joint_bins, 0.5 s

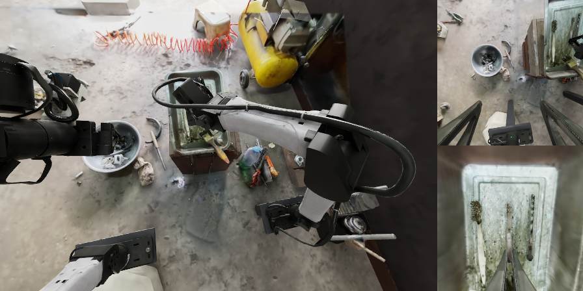R joints 41 118 85 -29 22 35, 414 -17 72, 57 0 -82, 0 -100 0, 6. L joints -8 75 78 -69 1 2, 288 247 229, 40 -7 -91, -18 -98 0, 91. Camera 98 27 598, 32 -16 -94, -19 -98 10

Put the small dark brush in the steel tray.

128 129 127 128 128 128 60 128 128 128 128 128 128 254
